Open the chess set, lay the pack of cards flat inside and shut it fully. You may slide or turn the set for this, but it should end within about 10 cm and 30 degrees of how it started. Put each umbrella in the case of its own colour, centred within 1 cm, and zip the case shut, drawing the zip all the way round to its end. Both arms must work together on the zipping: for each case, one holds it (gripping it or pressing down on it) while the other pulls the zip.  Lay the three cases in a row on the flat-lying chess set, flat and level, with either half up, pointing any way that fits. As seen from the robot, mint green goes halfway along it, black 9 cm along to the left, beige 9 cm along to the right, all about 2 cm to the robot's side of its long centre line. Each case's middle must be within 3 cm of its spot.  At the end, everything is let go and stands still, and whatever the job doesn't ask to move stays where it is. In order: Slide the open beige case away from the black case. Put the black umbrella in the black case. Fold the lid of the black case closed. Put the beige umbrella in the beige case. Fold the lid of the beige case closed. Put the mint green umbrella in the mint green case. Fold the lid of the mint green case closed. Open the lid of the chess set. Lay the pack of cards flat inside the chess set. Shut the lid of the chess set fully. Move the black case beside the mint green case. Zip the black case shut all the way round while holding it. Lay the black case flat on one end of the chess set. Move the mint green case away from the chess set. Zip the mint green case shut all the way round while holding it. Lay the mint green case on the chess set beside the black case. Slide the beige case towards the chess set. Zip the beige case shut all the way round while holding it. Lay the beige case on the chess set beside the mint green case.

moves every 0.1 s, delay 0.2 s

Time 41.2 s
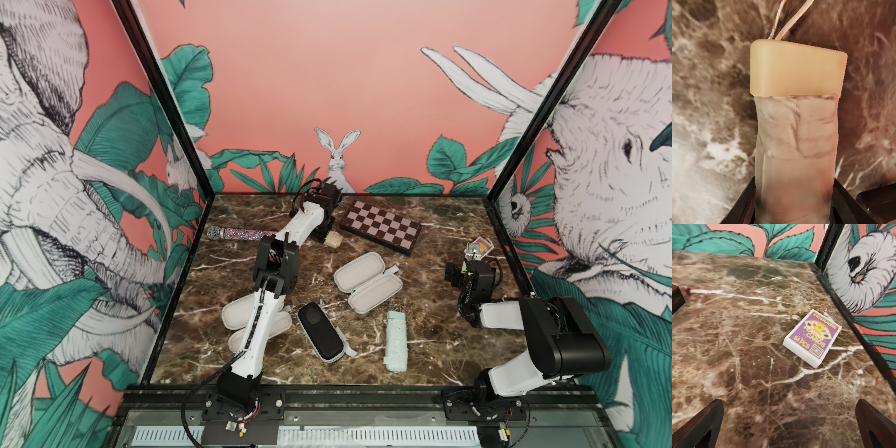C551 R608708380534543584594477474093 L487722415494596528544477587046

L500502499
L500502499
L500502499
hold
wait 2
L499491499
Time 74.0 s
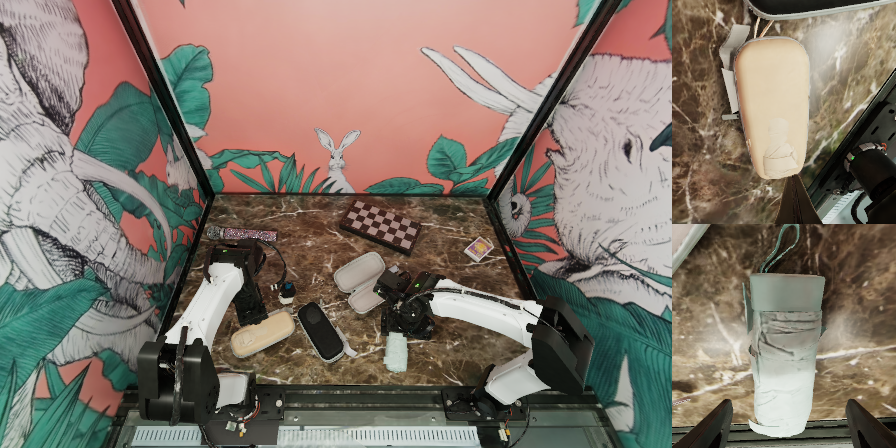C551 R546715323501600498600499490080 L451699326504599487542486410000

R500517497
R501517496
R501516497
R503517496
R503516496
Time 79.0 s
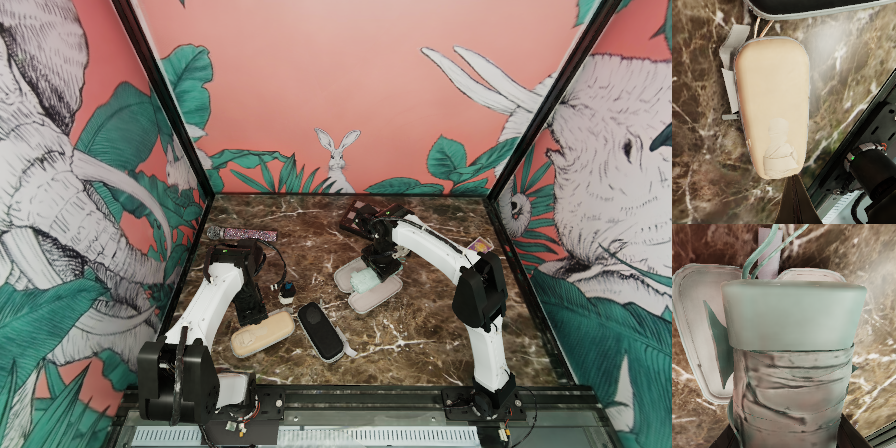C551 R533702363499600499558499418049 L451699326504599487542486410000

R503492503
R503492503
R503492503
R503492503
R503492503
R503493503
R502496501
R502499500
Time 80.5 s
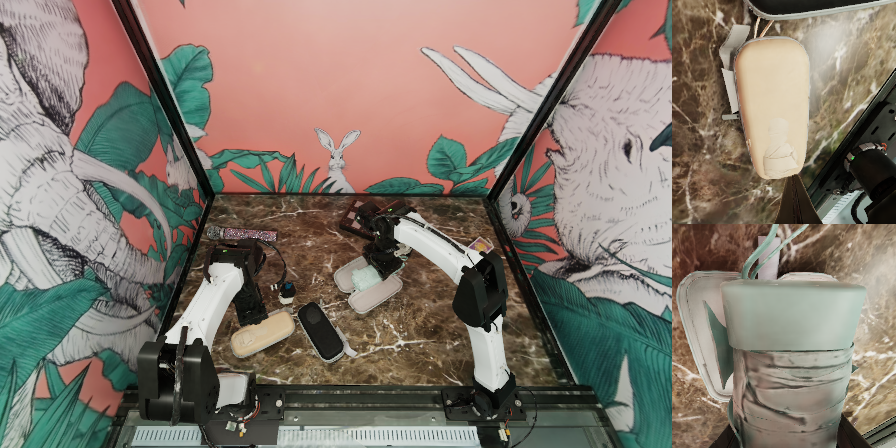C551 R535703363500600497556498417049 L451699326504599487542486410000

R494522498505502503490
R491514502506501504490
R491509503507500504490
R493507502506499504490
R495506501505499503490
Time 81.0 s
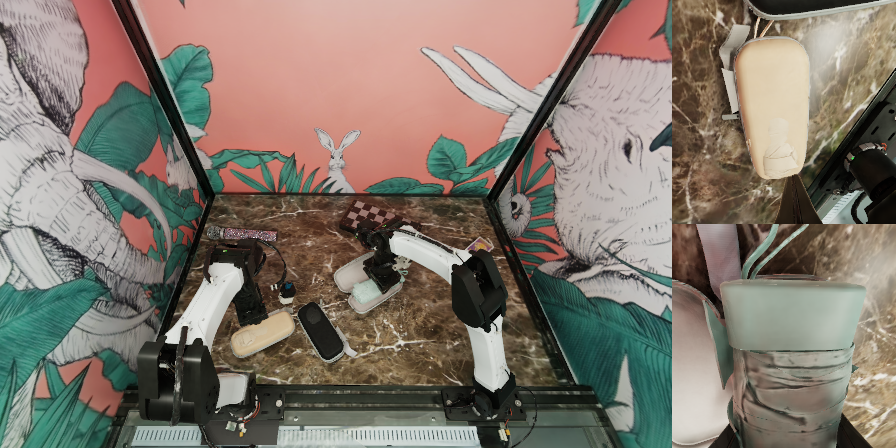C551 R536717361502600495553495415049 L451699326504599487542486410000

R495501501504499503490
R495500501504499502490
R496501500504499502490
R497504498503499501490
R498505498503499501490
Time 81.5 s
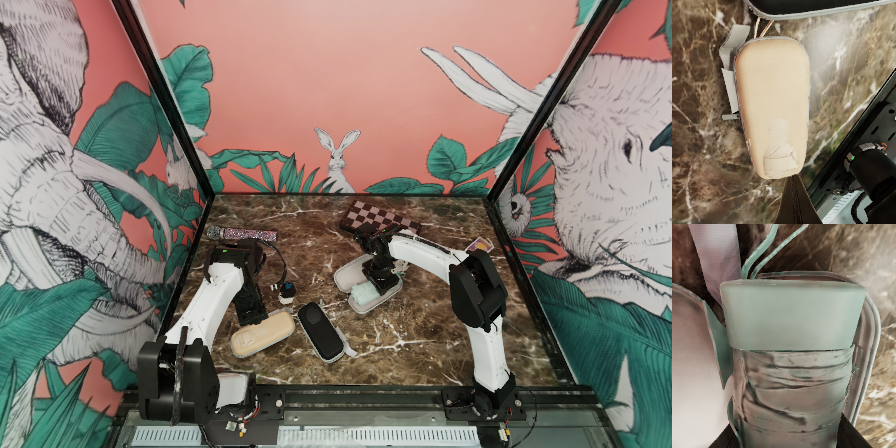C551 R535719361501600497553497415049 L451699326504599487542486410000

R497503499503499501490
R498502499
R498499499
R498499498
R498499498
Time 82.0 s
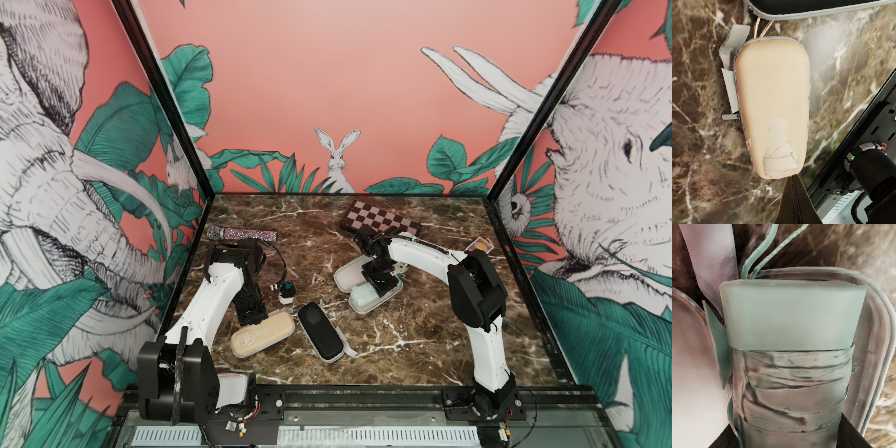C551 R535721361500600497553498415049 L451699326504599487542486410000

R499499498
R499498498
R499498498
R499498498
R499498498
R499498498
R499497498
R499496499
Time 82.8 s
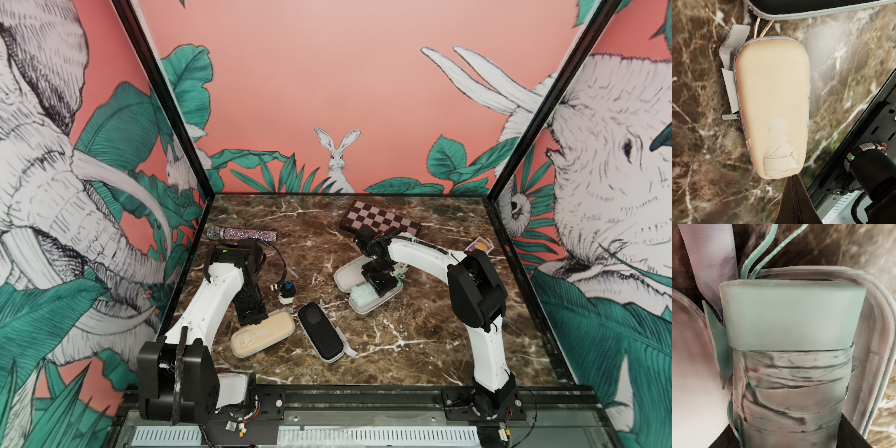C551 R535722361500600497553498415049 L451699326504599487542486410000

R499495501
R499494502
R500494502
R500494502
R500494502
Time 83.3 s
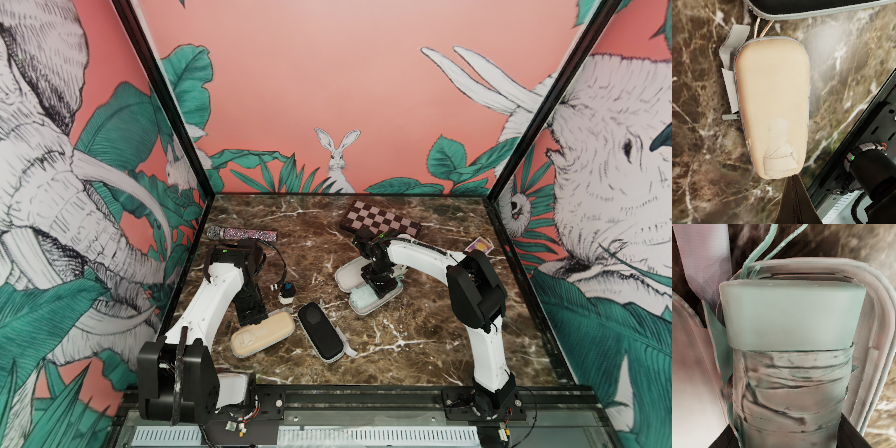C551 R535722360501600497554497416049 L451699326504599487542486410000

R500494502
R500494502
R500494502
R500496501
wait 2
R501506499
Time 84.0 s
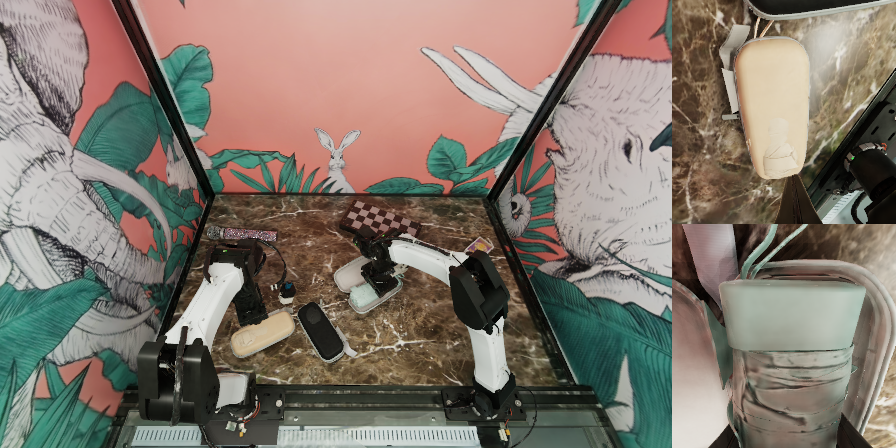C551 R535721361500600499554499416049 L451699326504599487542486410000

R502512497
R503515496
R502516496
R500510500
R499508500
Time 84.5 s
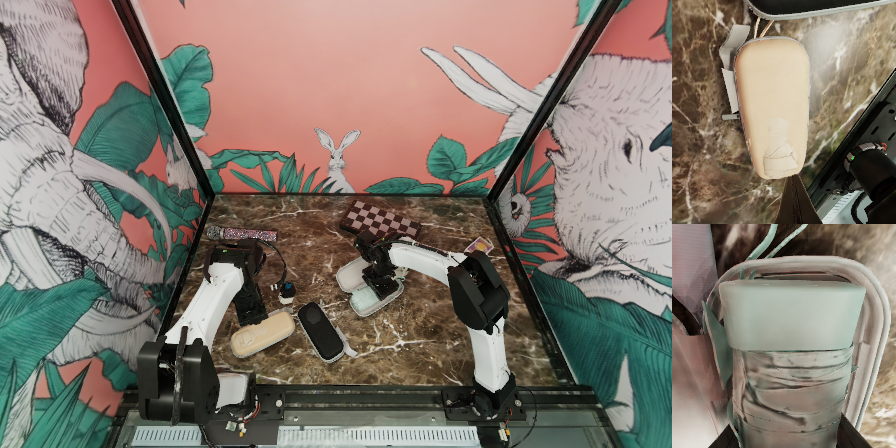C551 R536724359500600499554499416049 L451699326504599487542486410000

R500507500499500500514
R500507500499500500508
R500507500499500500507
R500507500
R500507500
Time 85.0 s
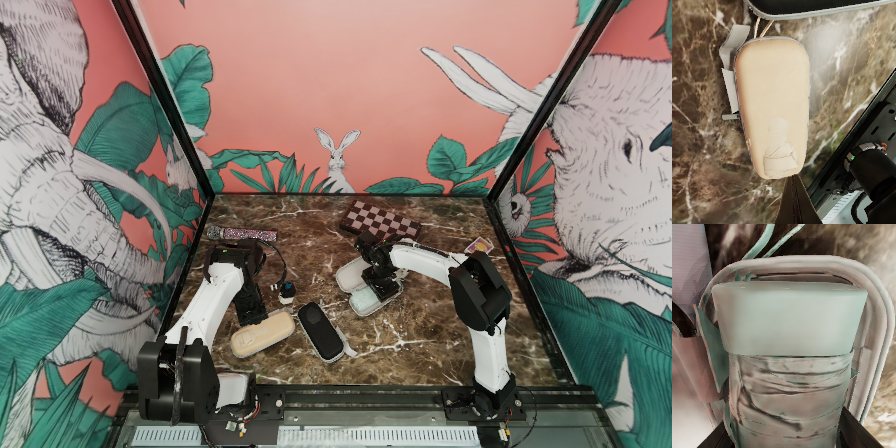C551 R536724359499600500554500416057 L451699326504599487542486410000

R500507500
R500507500
R500507500
R500507500
R500498500
R500490500
R500477500
R500465500
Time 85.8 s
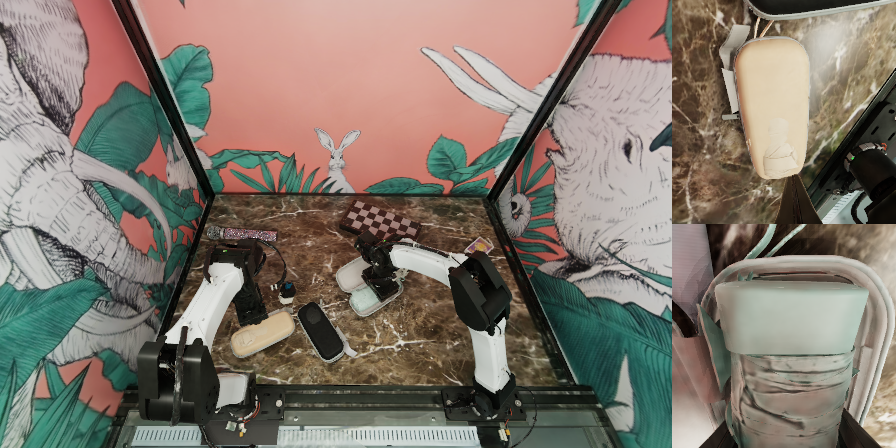C551 R536724359500600500554500416057 L451699326504599487542486410000

R501451499
R502441497
R503443496
R506452492
R508469489496500497500
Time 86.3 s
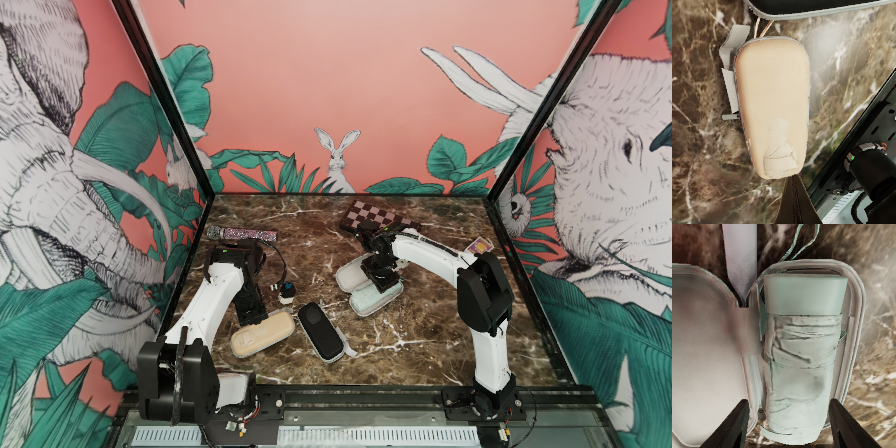C551 R533708362497600503554504416057 L451699326504599487542486410000

R508481489495500497500
R507489491496500497500
R505492493497500498500
R503494495
R502495496
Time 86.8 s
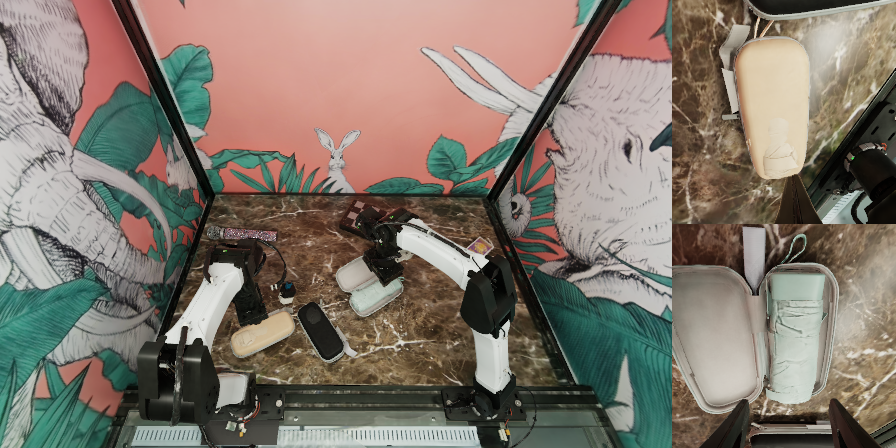C551 R535701360499600500554501416057 L451699326504599487542486410000

R502495497
R501495497
R501495497
R501495498
R501495498
R501495497
R501495497
R501495498
R501495498
R501495498
R501495498
R501495498
R501496498
R501497497
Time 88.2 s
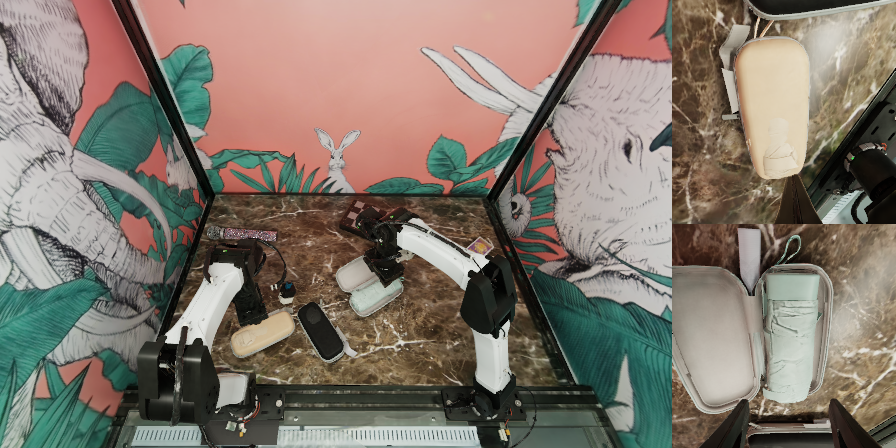C551 R535700360499600500554500416057 L451699326504599487542486410000

R501497498
R501498498
R500498499
R500498499
R500498499
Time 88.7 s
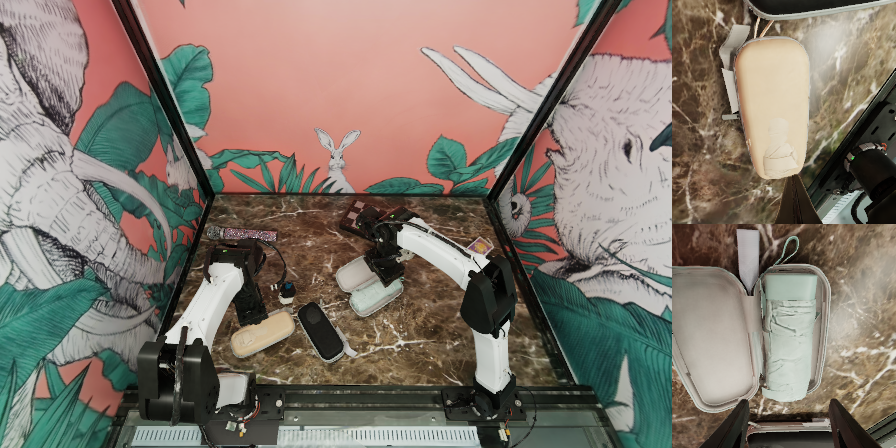C551 R535700360500600499554500416057 L451699326504599487542486410000

R500498499
R500498499
hold
hold
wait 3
R507498504503496501500 L506498506501499500514
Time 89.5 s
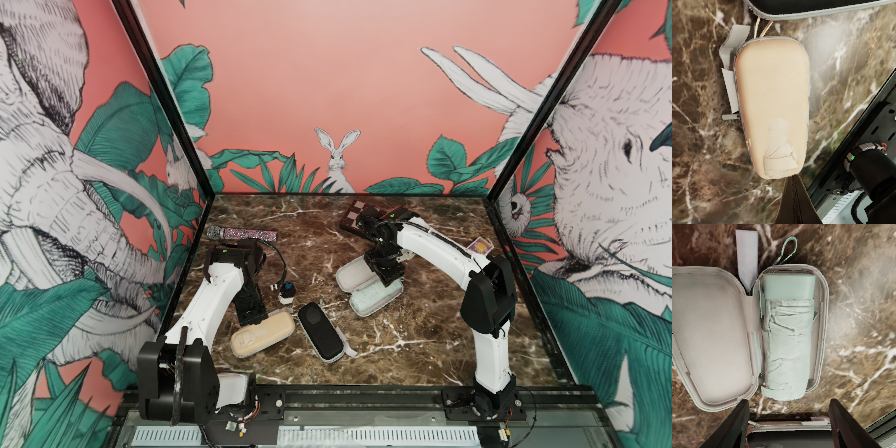C551 R535700360500600499554499416057 L451699326504599487542486410000

R514496508506491502500 L513496513502499499507
R531491518512481503508 L527493529504497498509
R545486528519472504508 L539491542505495496500
R557484537526464501513 L552494553506493494514
R562485542532458497509 L559497559507491492511
R562490544534454490512 L563501560507489491516
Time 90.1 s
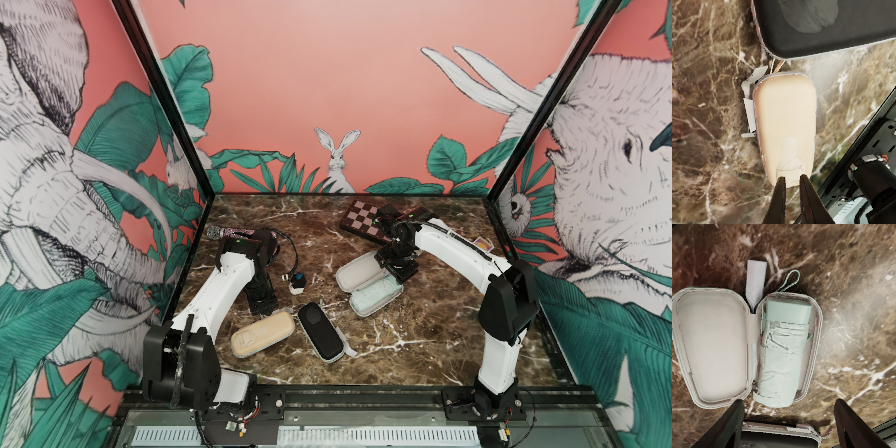C551 R548696363495599509568511427068 L462696336506600492540490409016

R562493546536453484508 L565503560507489490511
R561496546536455477512 L567504559506489488516
R561497545536457472508 L568505559505490488511
R553496541532463470508 L570505557504491487516
R546494539529468471505 L572505555503492487511
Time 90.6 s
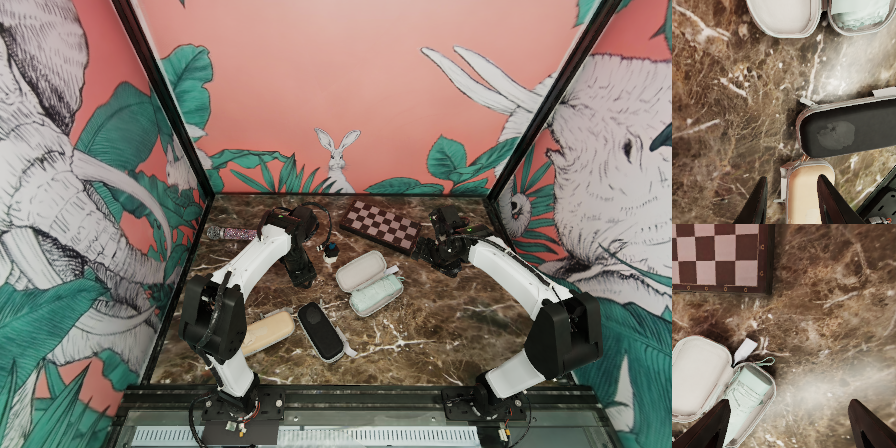C551 R575695373496592540595516473087 L486696359516599500546493412041

R530491534524476477500 L571508551502493486515
R519490527519483483500 L570512548501493487510
R509489521514489489500 L555521536500494489509
R505490516511493493500 L543527526499495491500
R504492512509496496500 L525536513499497494500
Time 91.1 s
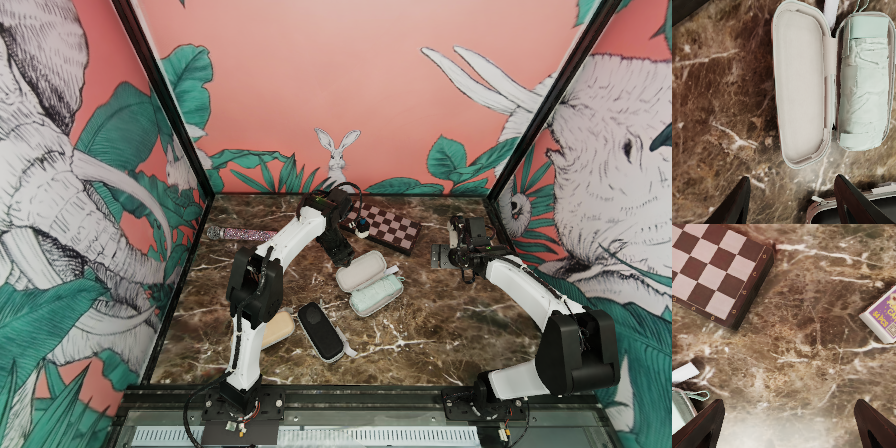C551 R587696380503582557600496501092 L512699378529596506550490414062

R504494509507498497500 L516539509500498495500
R504495508506499498500 L513537502501498496500
R503495508506500498500 L514535497501499497500
R503495508506500499500 L518522491501499497500
R503495508506500499500 L521509488502500497500
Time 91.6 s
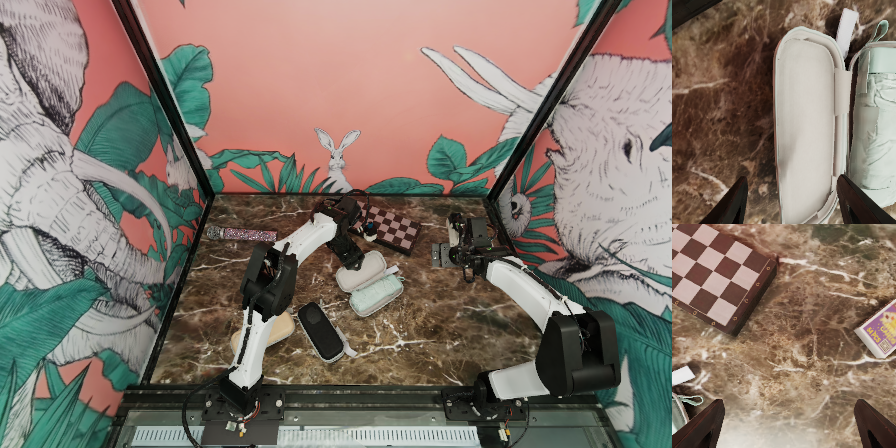C551 R587695381503580559600493504092 L517711378531595503552486416064

R503495508506500499500 L521497485503499497500
R503495507506500499500 L520487484503499497500
R503496507506500499500 L518477484503498497500
R503496507505500499500 L517470484503498497500
R503496507505500499500 L516472480502498498500
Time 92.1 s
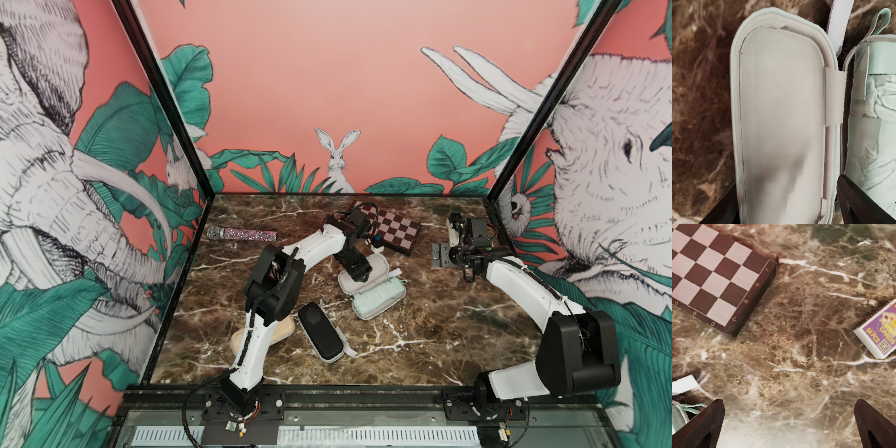C551 R587695381503580560600493504092 L525712371532595504552486415064

R503496507505500499500 L516476476
R503496507505500499500 L519483470
R503496507505500499500 L521489467
R503496507505500499500 L520498466
R503497506505500499500 L518504469
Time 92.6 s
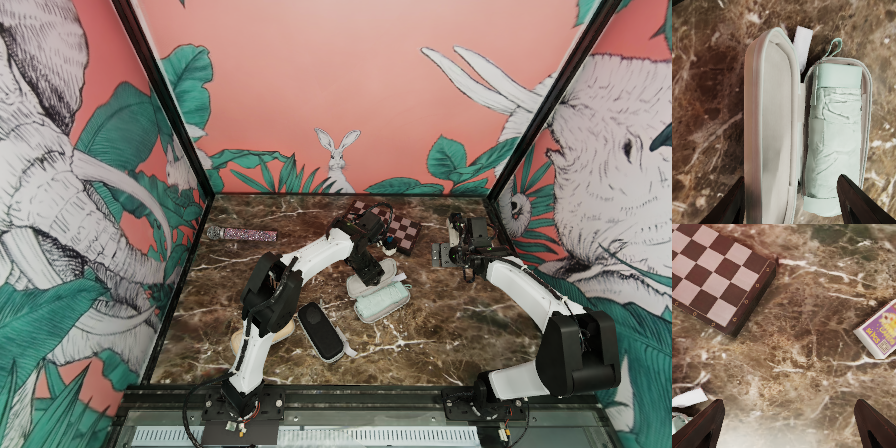C551 R587695382503580560600493504092 L531705361533594505551486415064

R502497505504500499500 L515511477502497499500
R501498503 L514515484503497498500
R500497503 L511517493503497497500
R500498502 L509517500504496497500
L507515505504497497500
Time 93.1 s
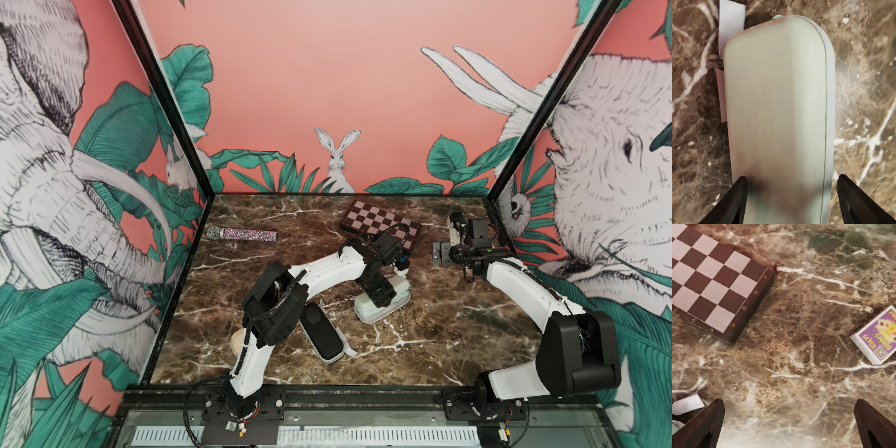C551 R587694383504578563600492504092 L537711348531595501550485415064

L507516506504497497500
L506512505504498498500
L504511504503498498500
L503503502
L502495501
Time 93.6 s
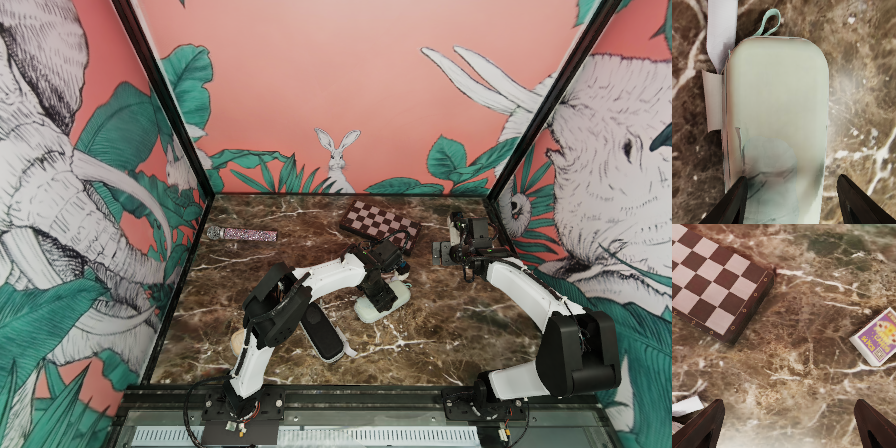C551 R587694383504577563600492504092 L538713349533594505552486416064

L502479501
L502463501
L502454502
L501453502
L499465500
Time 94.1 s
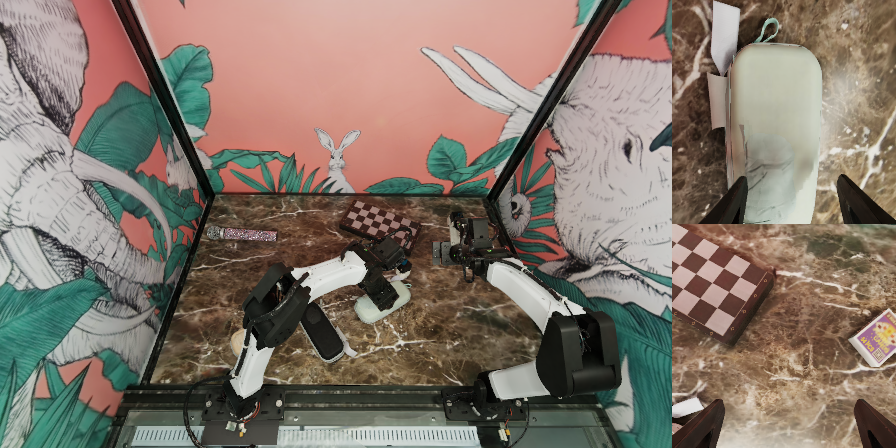C551 R588694383504577564600492504092 L539707349533594505552486416064

L498477499
L498488499
L500492500
L502491503
L504491504503500498500
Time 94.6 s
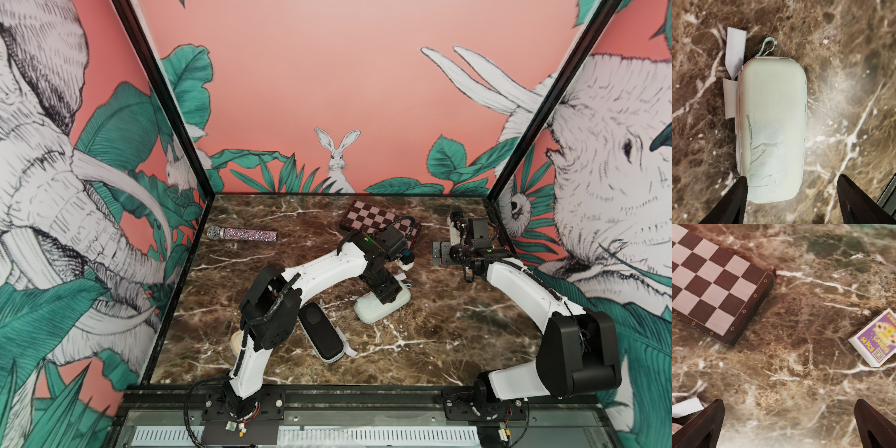C551 R588694383504577564600492504092 L538700348531595504552486416064

L505490505503500497500
L505491505503500497500
L505492505503500497500
L504492504503499498500
L504492505503499497500
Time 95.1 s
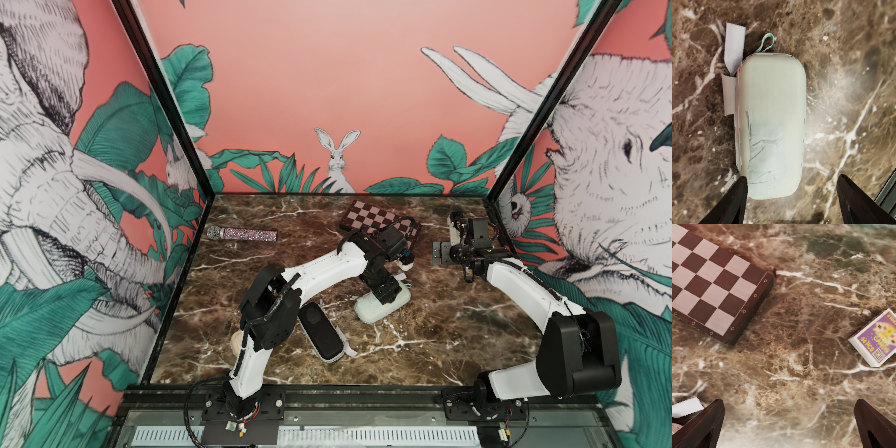C551 R588694383504577564600492504092 L538699348531595503552486416064

L505492505503500497500
L505492505503500497500
L505492505503500497500
L505492505503499497500
L505492505503499497500
L505492505503500497500
L505492505503500497500
L505492505503500497500
L505492505503499497500
L505492505503499497500
L505492505503500497500
L504492505503500497500
L504492505503500497500
L504493505503499498500
L504493505503499498500
L504493505503499498500
L504494504503500498500
L503494504502500498500
L503494504502500498500
L500494513504499496500
L498495523504498494500
R493502504 L491495544507498489507
R485503508502500500500 L484495562509497485507
R468507517504500500500 L477496577513497483509
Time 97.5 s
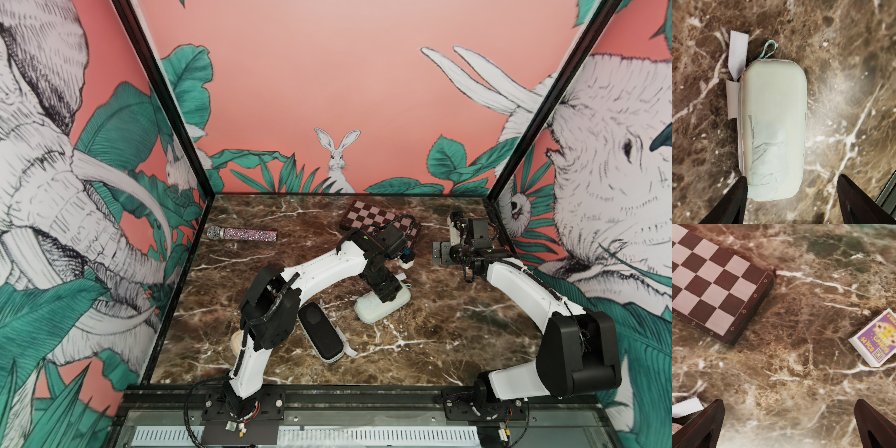C551 R588694383504577564600492504092 L537698352534594506553485417067

R453512525506500500500 L477495582515499481505
R446524530507501501500 L479494582519501481508
R447527534509503502500 L480496582520502482506
R458524533511505503500 L478503581521503485508
R467520530511506503500 L476509582521503487506
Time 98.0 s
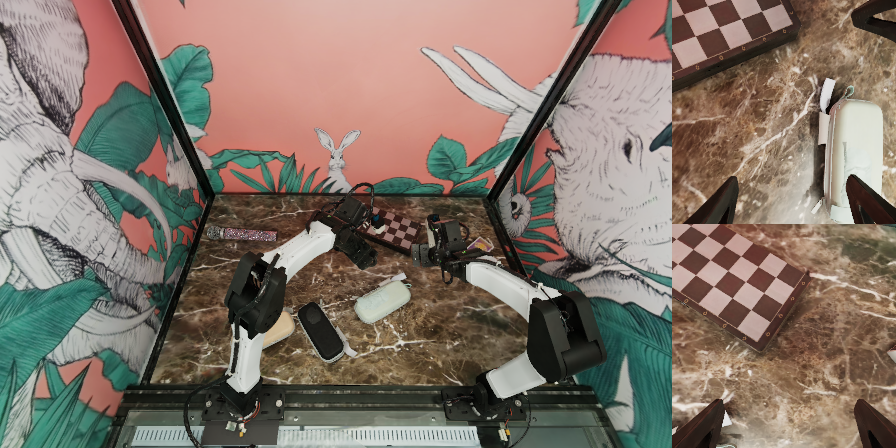C551 R568704388502575566599489510092 L522695386552581526559488420081

R479509525510506503500 L475518579522502488508
R487503520508505503500 L475520578524502489505
R493498515506504503500 L481522565523502491505
R495497512505503503500 L485524554521503493500
R496499509503502502500 L493517538517503495500
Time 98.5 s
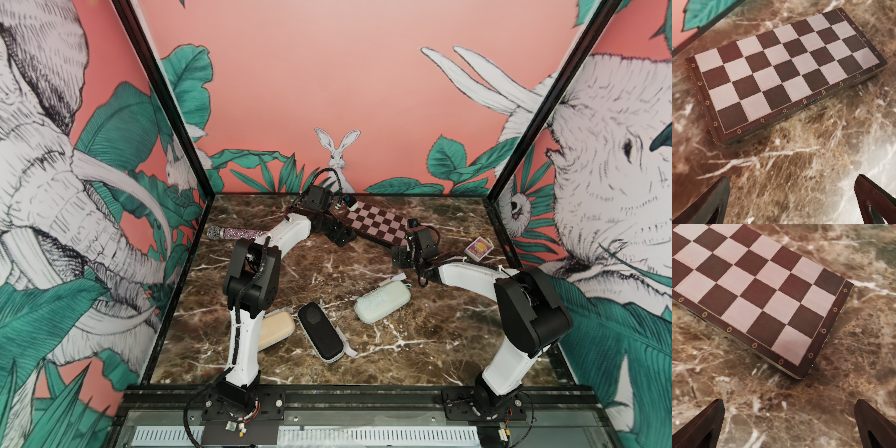C551 R562709393503571570599489506092 L509703411558570542561497421090

R496501508502502501500 L498512526513504496500
R496502506 L503506515510504497500
R497503506 L503504510507503497500
R496503506 L502506507505503498500
R496503506 L501508505503502499500
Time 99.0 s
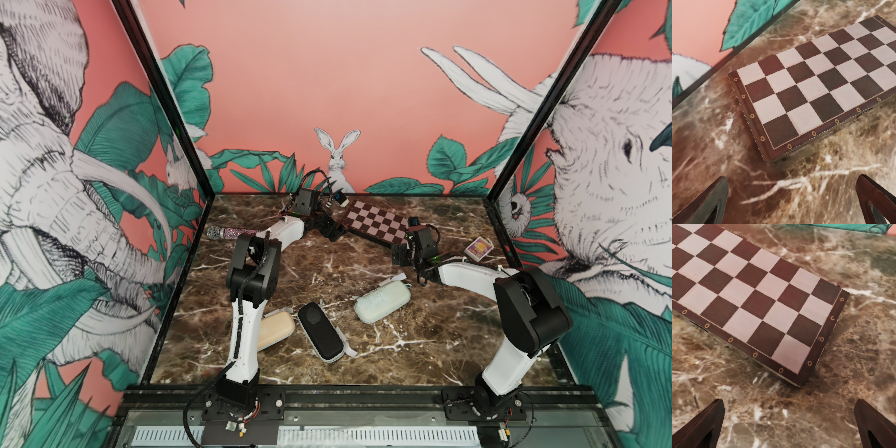C551 R562708394503569572599490505092 L506706420561562550560504420092

R496503505 L501510504502502499500
R496503505 L501510504
R496503505 L500510504
R496503505 L501510504
R496503505 L500510504
R496502505 L501510504
R497500505 L500510504
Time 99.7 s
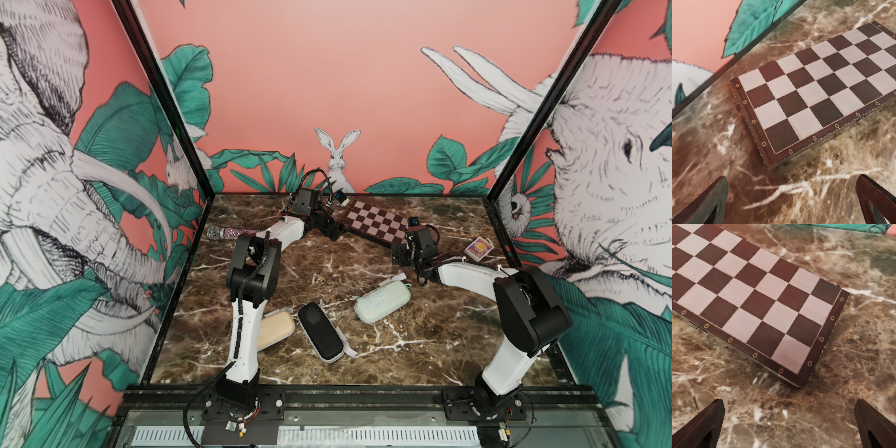C551 R561709394504569572599490505092 L506705420562561550560505420092

R499498504 L501510504
R500499502 L500510504
L500510504
L500510504
L501510504
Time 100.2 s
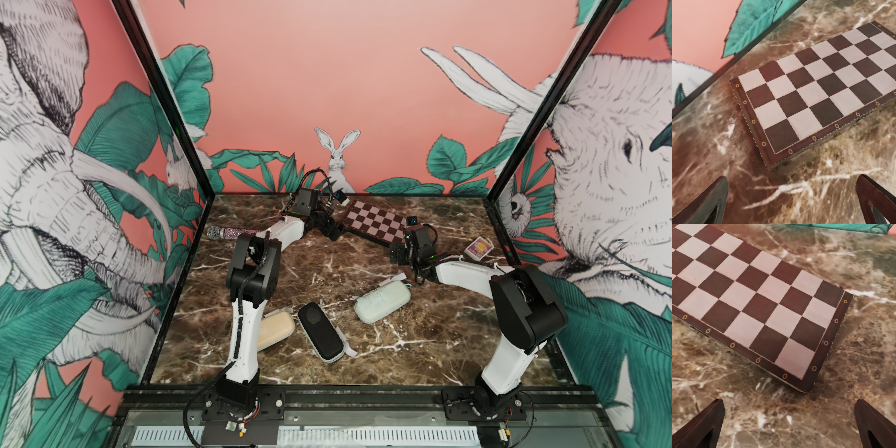C551 R561709395504569572599491504092 L506705420562561550560505420092

L501510504
L500510503
L500508503
L500508503
L500508502
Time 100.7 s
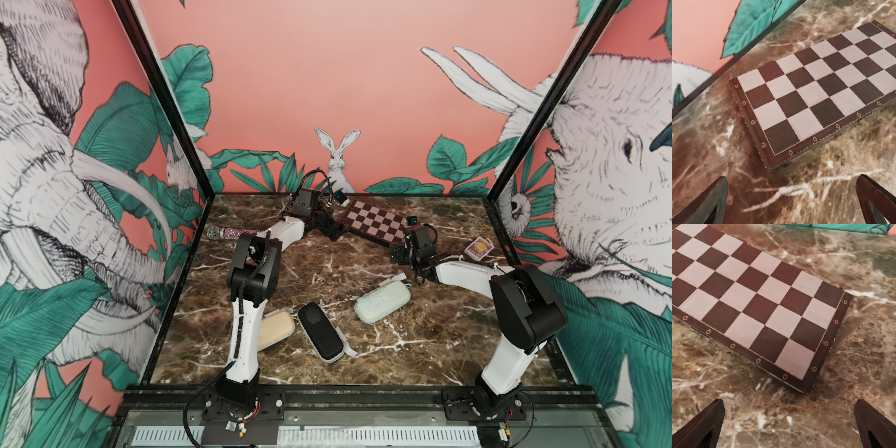C551 R561709395504569572599491504092 L507706420562560550559505420092

L500508502
L500508502
L500508502
L500508502
L500508501
L500507501
L500506501
L500507501
L500507501
R499510501500501500500 L501516502
R497520502 L503524504501502500500
R497529502500502500500 L505535506
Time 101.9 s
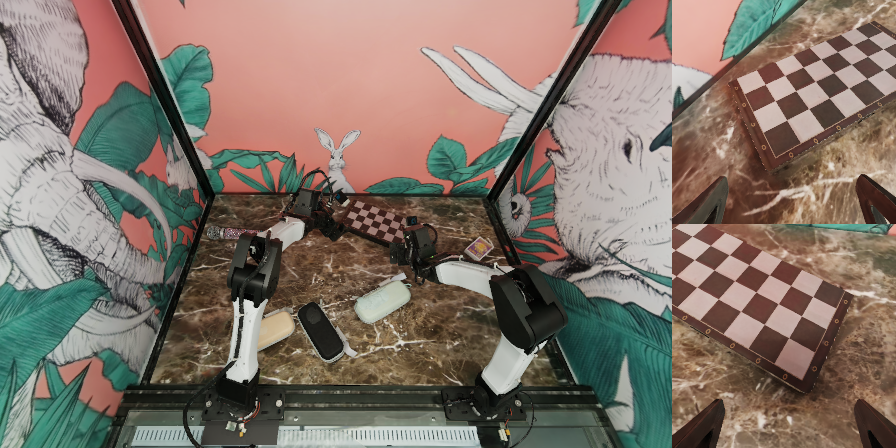C551 R561709396504569573599491504092 L507706421563560550559506419092

R496533501500503500500 L505541507500503500500
R496530499 L505538506
R496526498 L504530506
R498521498 L505519507504501499500
R498519499 L504515507505501499500
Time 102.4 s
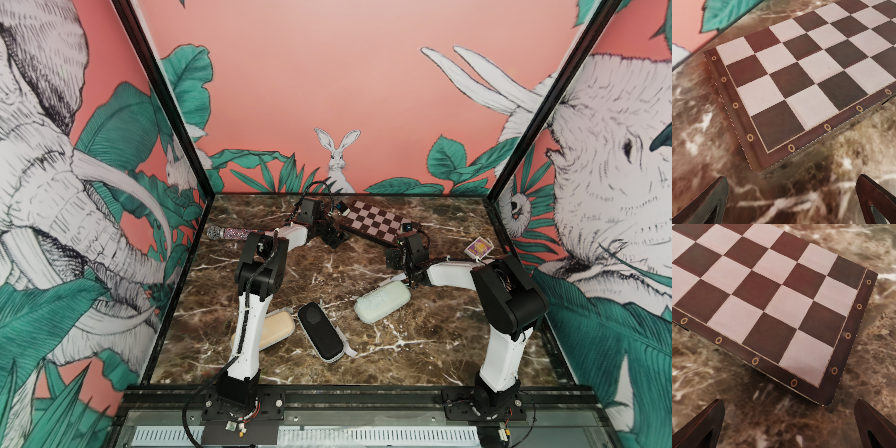C551 R560721397506570572599490502092 L508722421563562547558503418092

R498513498 L502517505504501499500
R500512495 L502522502
R501512492 L500523499
R501512491497500499500 L498523497498499502500
R498509493496500499500 L497523496496499503500
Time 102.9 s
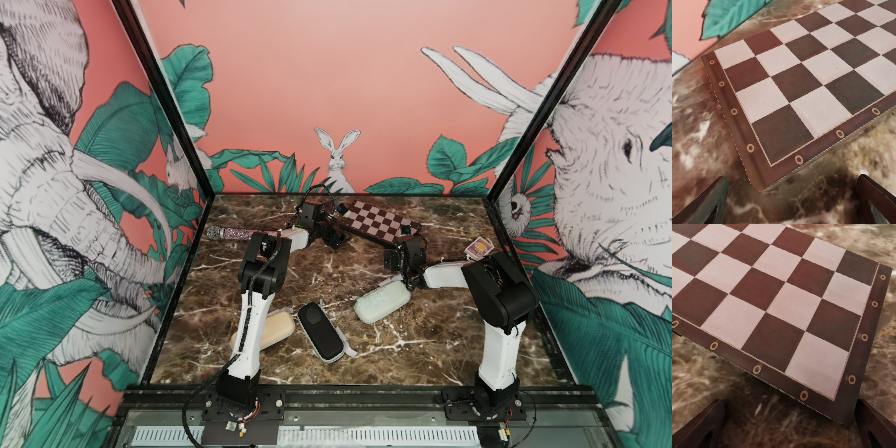C551 R559723399505566575600492500092 L509722424566556550556507418092

R494507495496500499500 L496524495496499503500
R489505497496499499500 L500520493496499503500
R485504500496499499500 L503517491496499503500
R484502501496499499500 L507515488496499503500
R480501503497499499500 L511513486496499503500
